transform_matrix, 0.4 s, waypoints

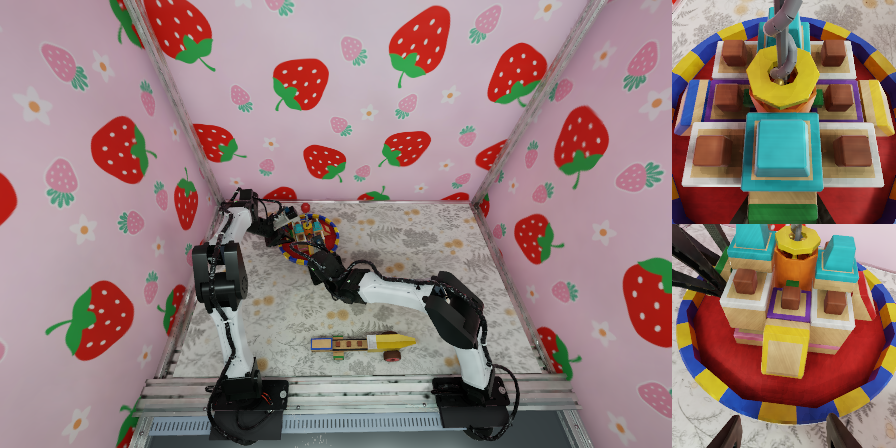R 365 123 130, 78 32 -54, 40 -91 5, 49. L 461 225 132, 21 -67 -71, -96 -29 0, 31. Camera -114 86 904, 63 -2 -78, -2 -100 2
right matrix: 0.480 0.402 0.780 0.365 0.253 -0.915 0.315 0.123 0.840 0.046 -0.540 0.130; gripper: 0.049
left matrix: 0.207 -0.956 0.210 0.461 -0.678 -0.295 -0.674 0.225 0.706 -0.003 -0.709 0.132; gripper: 0.031

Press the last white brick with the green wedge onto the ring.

right matrix: 0.480 0.401 0.780 0.365 0.253 -0.915 0.314 0.123 0.840 0.047 -0.541 0.130; gripper: 0.050
left matrix: 0.217 -0.955 0.203 0.459 -0.682 -0.297 -0.669 0.226 0.699 0.006 -0.715 0.126; gripper: 0.000
